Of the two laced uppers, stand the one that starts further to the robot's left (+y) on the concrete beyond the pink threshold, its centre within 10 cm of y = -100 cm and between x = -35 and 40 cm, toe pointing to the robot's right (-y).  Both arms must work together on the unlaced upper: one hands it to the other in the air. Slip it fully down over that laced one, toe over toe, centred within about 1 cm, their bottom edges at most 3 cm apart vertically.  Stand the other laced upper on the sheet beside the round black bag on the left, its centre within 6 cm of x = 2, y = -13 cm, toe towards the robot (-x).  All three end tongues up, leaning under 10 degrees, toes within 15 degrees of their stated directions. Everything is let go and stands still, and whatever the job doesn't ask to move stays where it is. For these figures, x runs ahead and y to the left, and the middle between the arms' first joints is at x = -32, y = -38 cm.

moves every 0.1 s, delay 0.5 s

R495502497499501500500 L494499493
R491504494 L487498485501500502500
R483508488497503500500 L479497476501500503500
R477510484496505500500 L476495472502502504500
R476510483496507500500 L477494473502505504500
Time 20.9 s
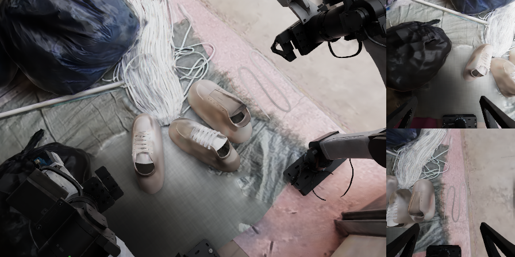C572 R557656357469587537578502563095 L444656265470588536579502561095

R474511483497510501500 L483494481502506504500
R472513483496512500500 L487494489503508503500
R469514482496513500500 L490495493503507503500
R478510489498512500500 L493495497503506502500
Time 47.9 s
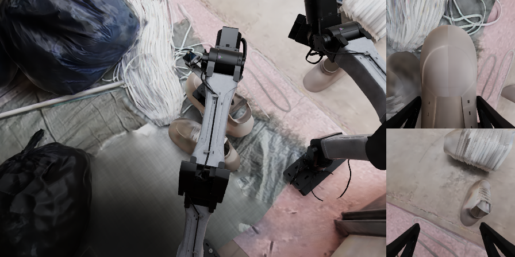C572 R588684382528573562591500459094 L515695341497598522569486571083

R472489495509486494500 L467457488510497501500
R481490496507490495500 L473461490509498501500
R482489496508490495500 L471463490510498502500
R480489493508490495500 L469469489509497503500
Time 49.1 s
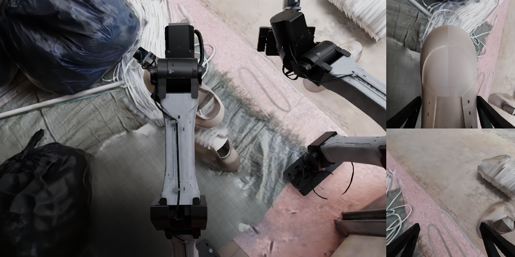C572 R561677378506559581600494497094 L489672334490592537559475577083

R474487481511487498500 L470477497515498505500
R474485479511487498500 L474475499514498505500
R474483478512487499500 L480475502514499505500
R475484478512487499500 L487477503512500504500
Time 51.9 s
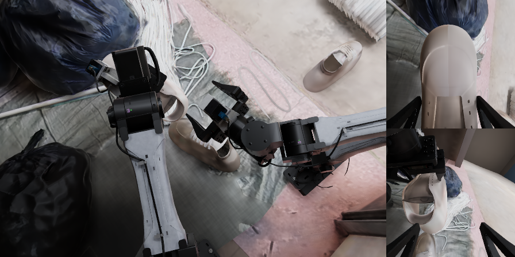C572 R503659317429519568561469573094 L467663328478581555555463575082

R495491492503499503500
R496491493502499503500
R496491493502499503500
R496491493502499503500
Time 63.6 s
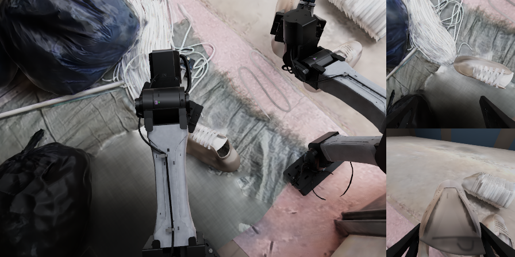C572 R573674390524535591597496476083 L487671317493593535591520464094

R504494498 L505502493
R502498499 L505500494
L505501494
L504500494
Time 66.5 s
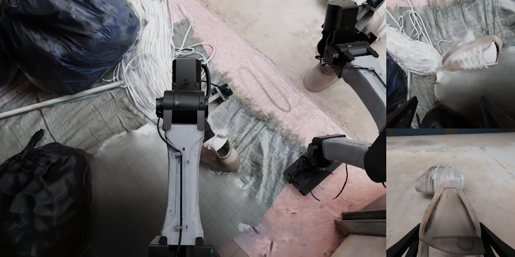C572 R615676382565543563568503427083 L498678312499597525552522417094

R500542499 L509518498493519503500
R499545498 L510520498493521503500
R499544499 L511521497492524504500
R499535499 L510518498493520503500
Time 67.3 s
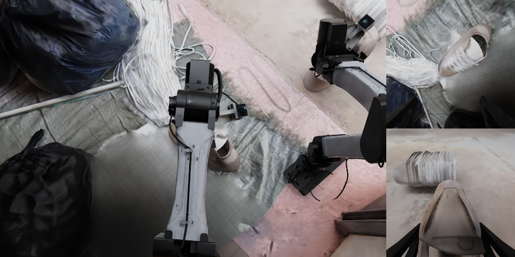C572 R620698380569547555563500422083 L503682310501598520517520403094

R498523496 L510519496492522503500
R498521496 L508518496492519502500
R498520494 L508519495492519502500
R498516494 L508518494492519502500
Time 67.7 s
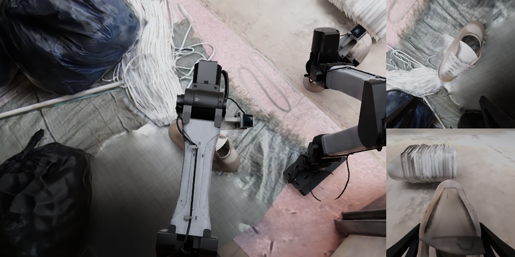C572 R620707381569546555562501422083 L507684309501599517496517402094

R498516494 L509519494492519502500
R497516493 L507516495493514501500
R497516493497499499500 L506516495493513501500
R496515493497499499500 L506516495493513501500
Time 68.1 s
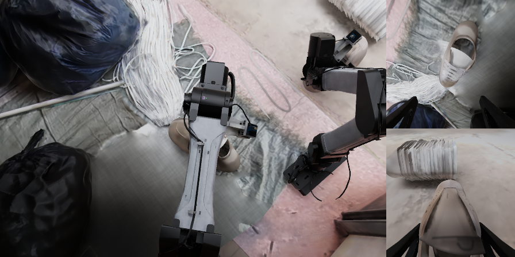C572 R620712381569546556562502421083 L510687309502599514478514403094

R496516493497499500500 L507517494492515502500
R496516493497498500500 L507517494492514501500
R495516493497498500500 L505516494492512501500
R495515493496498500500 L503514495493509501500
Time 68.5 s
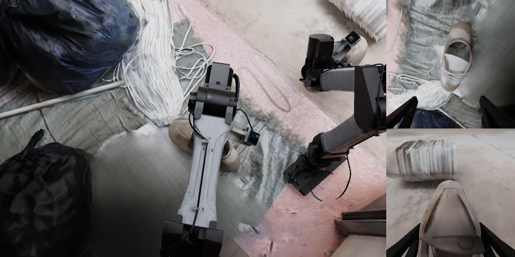C572 R620713382570544555561503421083 L512689308502599511464511408094

R495515493496498500500 L502513495494506501500
R495515493496498500500 L501512495494504501500
R495515493496498500500 L500512495494503501500
R496512494496498501500 L500511496494502501500
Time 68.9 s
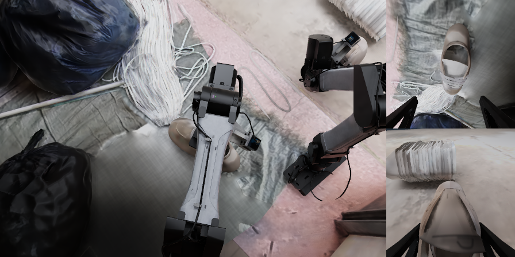C572 R620714382571543555560503420083 L514690308502600510453509412094

R498507496 L500511496494502501500
R498506496497499501500 L500509496495502500500
R498506497497499501500 L501505497497501500500
R498506497497499501500 L500501497
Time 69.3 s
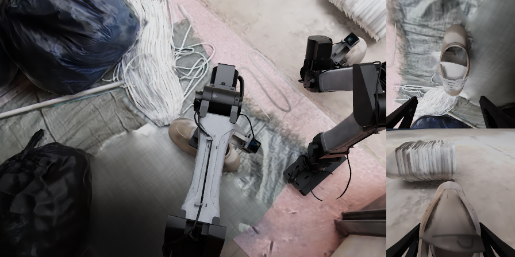C572 R620715381571543555561502421083 L514691307502600509449508414094

R498506497497499500500 L500501498
R498506497497499500500
R498505497497499500500
R499505497497499500500
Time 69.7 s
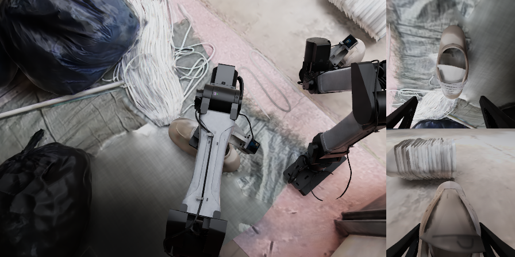C572 R620716381571543555561502421083 L514693307502600505447505415094

R499505497497499500500
R499505497497499500500
R499505497
R500505497
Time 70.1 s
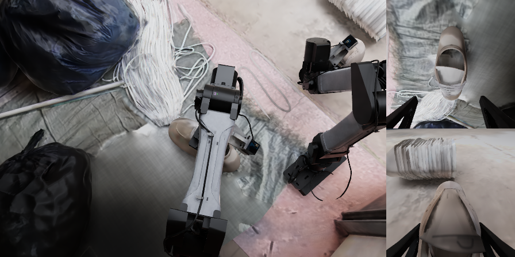C572 R620716380571543556561502421083 L514694306502600503447504415094

R500504497
R500504498
R500504498
R500503498
R500503498
R500503498
R500504498
R500503498
R500503498
R500503498
R500503498
R500503498498499500514 L501508500499500500500
R500503498498499500512 L502517500498500501500
R500500500499500500508 L502530500
R504487506505503498500 L503539503498500501500
R507482508507504497500 L502530505
R507479508506505499500 L502525510
R507476508504504501500 L501524510503499500500
R505467508500504507500 L500523508
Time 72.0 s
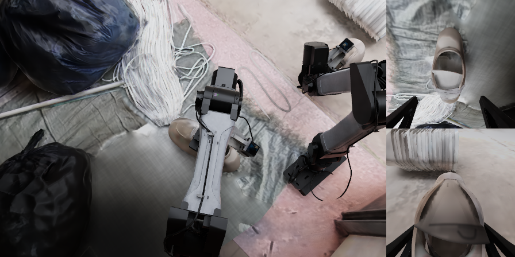C572 R618721378567549555564498423094 L515697305501600501447502415094

R504458508498504512500 L500519507
R502449508495504518500 L501511508
R500449504491502521500 L500507507
R498454498487501522500 L500505505501499500495
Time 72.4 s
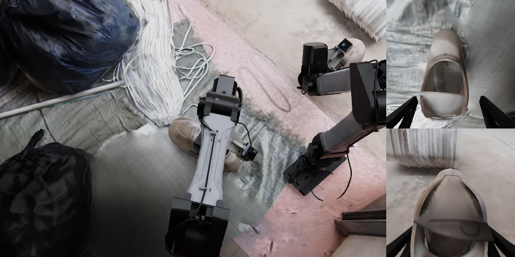C572 R617721378567551554565495424094 L515706304501600498446499416094

R496457493485501522500 L499505503500499500495
R494467491488501518500 L499505502500499500490
R494475492492501515500 L499505502499499500490
R495490492495501510500 L499504502499499500490
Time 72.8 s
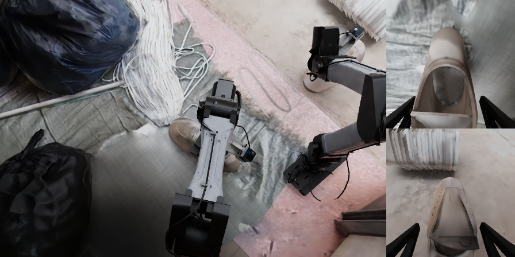C572 R619709381563561548563497423094 L515710305501600500446500416094

R497495497498501506500 L499503502499499500490
R499493503503502504500 L500494502500499500490
R500489509506502502500 L501486502501499500490
R502486512509503501500 L499479501501497500495
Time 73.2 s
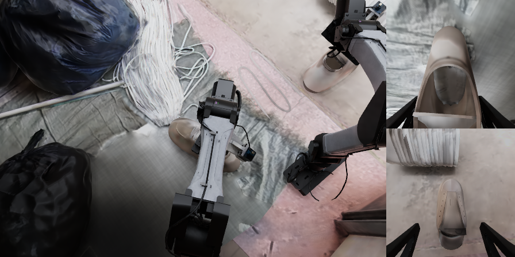C572 R619695381550577539563497423094 L515711305501600501446501416084

R502485514509503501500 L497474501501496500495
R502486513509503501500 L495474498500495500495
R502489511508502500500 L495475497500495500505
R501494507505501500500 L494478496500495500500
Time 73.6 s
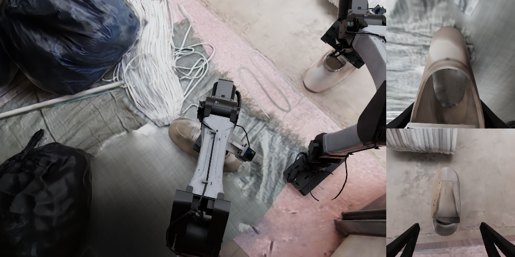C572 R618697376545584530565493424094 L515712305501600499446500416074

R501497504 L495482497500496500500
R501498501 L495482497501496500500
L494481498501496500500
L493480498501495500500
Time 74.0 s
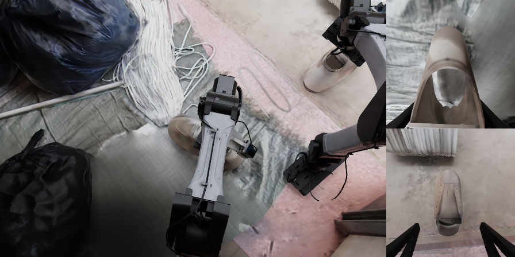C572 R618695378545583533563497422094 L516707306501600500449501414074

L493478499502494500500
L494481498502495500500
L495484498502497500500
L496485498
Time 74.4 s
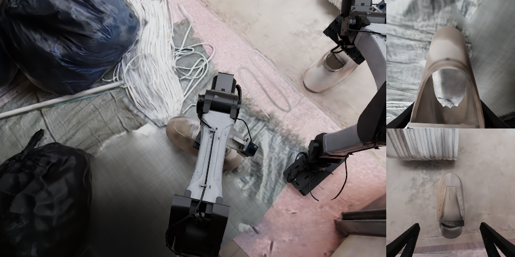C572 R618694380545582535562499422094 L515705306501600499452499412074

L497485499
L497485499
L497485499
L497486500
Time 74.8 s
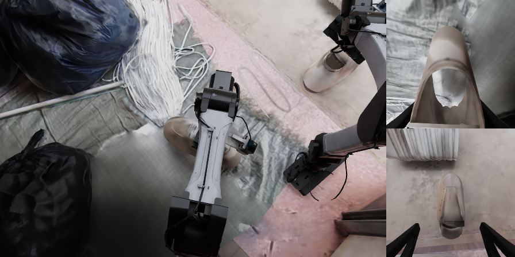C572 R618694380545582536562500422094 L514703306501600498455499411074

L498488500
L499493500
hold
hold
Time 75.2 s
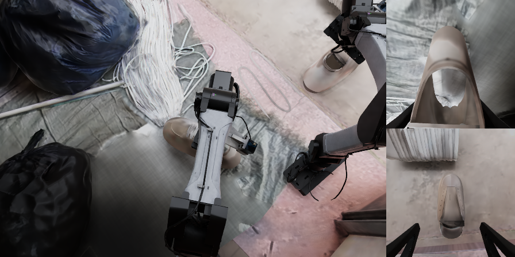C572 R618693380545582536562500422094 L513702305501600498456498410074

hold
hold
hold
hold
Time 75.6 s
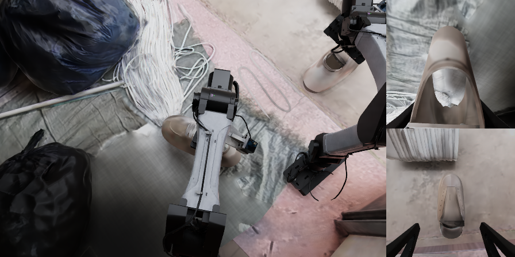C572 R618693380545582536562500422094 L513699305501600500456501410074

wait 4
L497502499499497500500
L495502499499494500500
L488502498499487500500
L483502496499481500500
L479502494499476500500
L479500493500473500500
L479498494501472500500
L479498495502472500500
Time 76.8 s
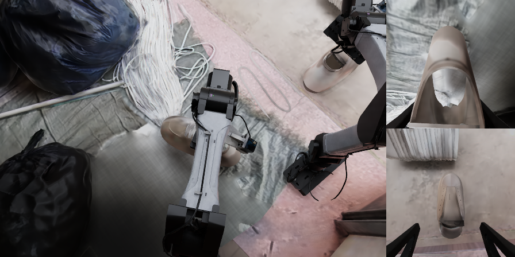C572 R618694379545582536562500422094 L512699305501600500460501409074

L479499496501472500500
L479500496501472500500
L479500496501472500500
L479500495501471500500
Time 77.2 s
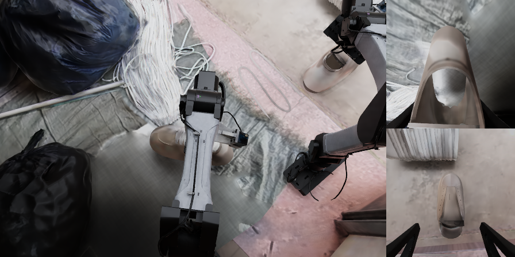C572 R618694379545582536562500422094 L506700304501600498482499402074

L479499495501471501500
L479499496501472501500
L479500495501472501500
L479500495501472500500
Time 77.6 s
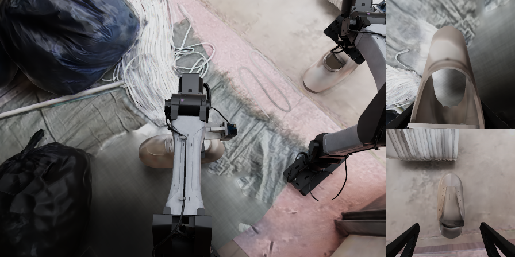C572 R618694379545582536562500422094 L498700302501600499510499401074

L479500495501471500500
L479499496501471500500
L479500496501472500500
L479500495501472500500
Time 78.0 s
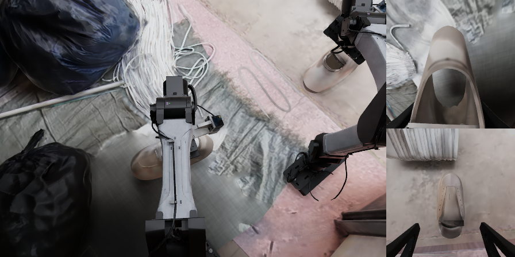C572 R618694379545582536562499422094 L491700301501600499538499408074

L480500495501472500500
L480499495501472501500
L480499496501472501500
L479500495501471501500
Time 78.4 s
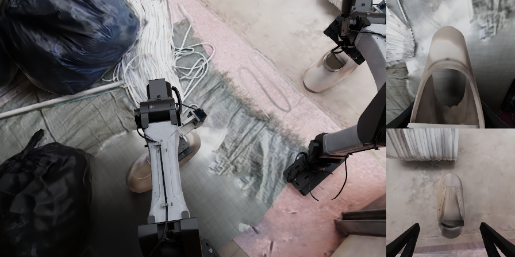C572 R618694379545582536562499422094 L484700299501600499563499423074

L478500495501471501500
L478500495501471501500
L478500496501472501500
L479500496501472501500
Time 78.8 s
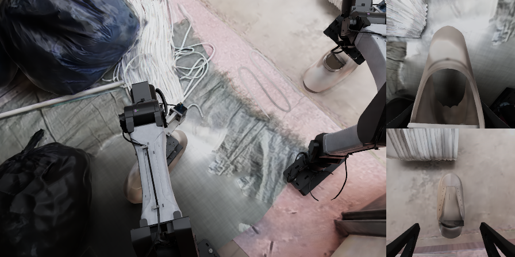C572 R618694379545582536562499422094 L477700297501600498583498444074

L478500497501472501500
L478500498501472501500
L477500499501472501500
L477501500501472501500
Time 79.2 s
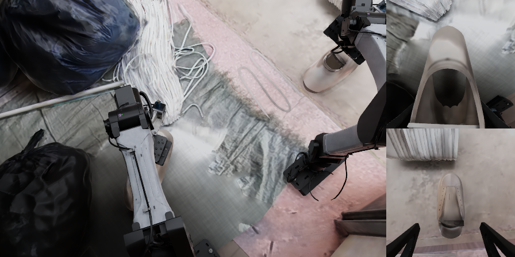C572 R618694379545582536562499422094 L470700295501600499595499470074

L476501500501471501500
L476503500500471500500
L476504500499471500500
L476505500499472500500
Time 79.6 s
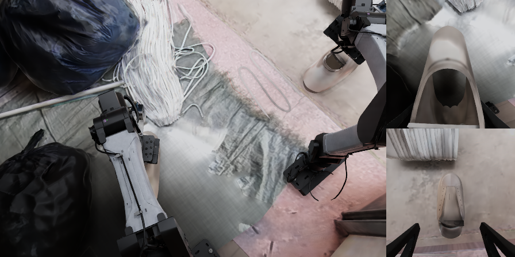C572 R618694379545582536562499422094 L463700293501600499600499498074

L478507499499473499500
L479508498499473499500
L484516499499479499500
L489521502499485500500
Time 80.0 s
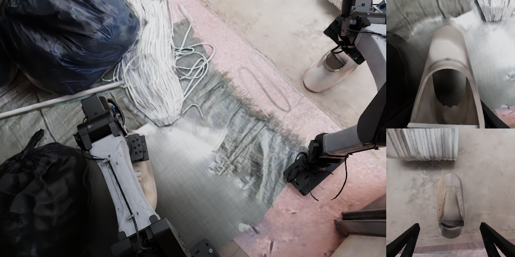C572 R618694379545582536562499422094 L456699292500600500596500527074

L493525504499490500500
L495523503499494499500
L496522502499497499500
L496520502
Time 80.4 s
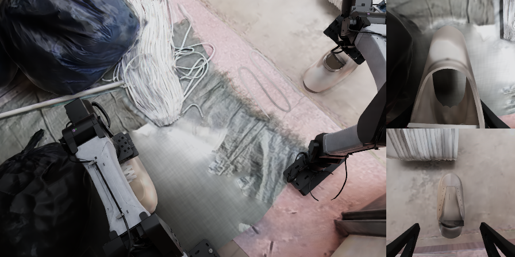C572 R618694379545582536562499422094 L449700290500600500585500552074

L497520502
L498519502
L498519502
L498517501
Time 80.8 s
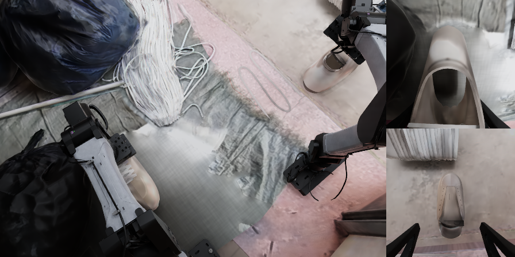C572 R618694379545582536562499422094 L448704290500600500580500561074

L498517501
L498516501
L498515501
L499513501
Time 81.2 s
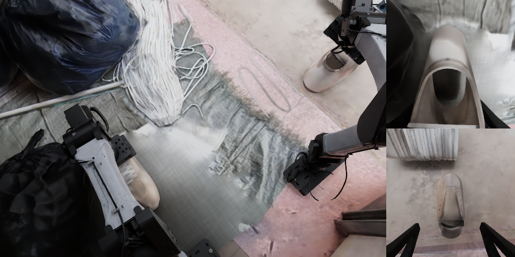C572 R618694379545582536562499422094 L447707290500600500579500561074

L499512500
L499511500
L500511500
L500510499
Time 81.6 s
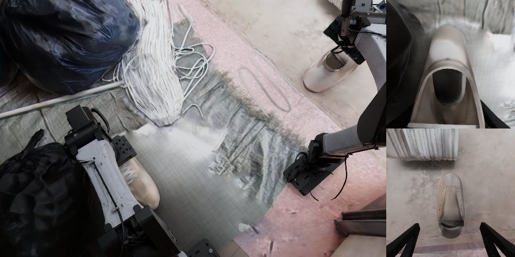C572 R618694379545582536562499422094 L447709290499600501579500561074

L500506499
hold
hold
hold
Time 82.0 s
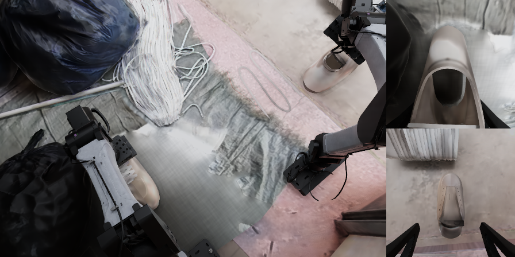C572 R618694379545582536562499422094 L447710291500600500579500561074

hold
hold
L500499501500500500521
L500499501500500500521
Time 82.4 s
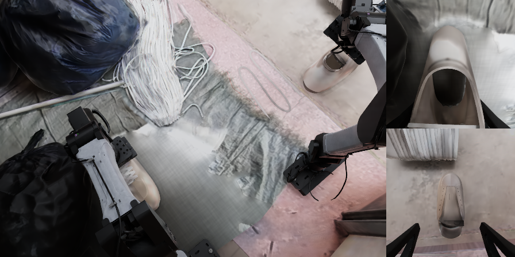C572 R618694379545582536562499422094 L447712290500600499579500561074

L500499501500500500513
L500498501
L500494500
L500489501
L500475501
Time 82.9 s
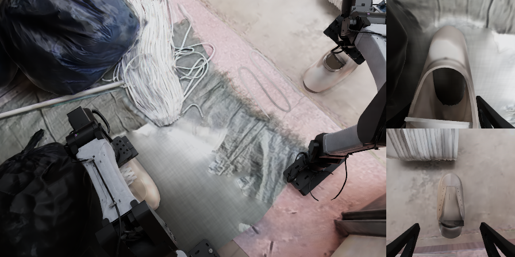C572 R618694379545582536562499422094 L447712290500600499579500561088

L500463500
L501452498501500501500
L503447495501500501500
L505455492501500501500
L506462491
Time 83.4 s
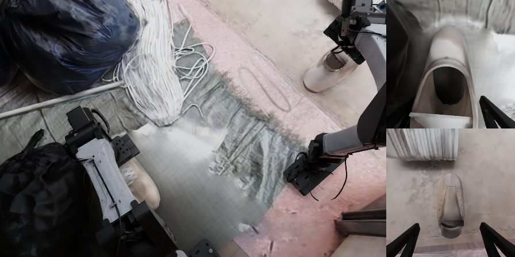C572 R618694379545582536562499422094 L447710291500600499579500561094

L507476490
L505483492
L504488494
L503489496
